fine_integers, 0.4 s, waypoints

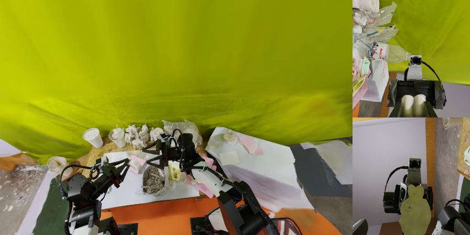R 250 51 262, -1 100 -4, -12 -4 -99, 91. L 230 139 252, 72 -69 -8, 16 6 99, 24. Camera -55 -58 862, 65 -4 -76, -7 -100 -1
24991,5112,26186,-16062,859,993,9119,23034,13888,25243,14810,7711,4930,2413

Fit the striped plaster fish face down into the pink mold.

24984,5106,26169,-16061,851,1007,9170,22954,13752,26120,14791,7227,5383,1730
